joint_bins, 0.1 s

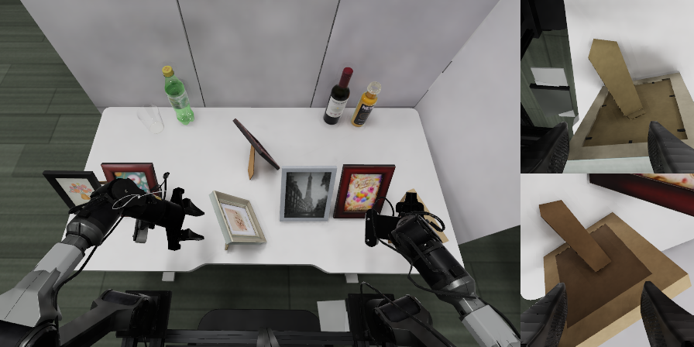R joints 22 59 -36 -38 65 -48, 207 -353 188, 37 -41 -83, 91 -1 41, 50. L joints -10 71 -43 -36 64 -89, 188 159 173, 0 -55 -83, 99 11 -7, 54. Camera 3 -5 848, 44 2 -90, 3 -100 -1

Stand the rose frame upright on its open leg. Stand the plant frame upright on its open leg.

124 127 126 130 128 135 133 124 125 127 132 126 133 144
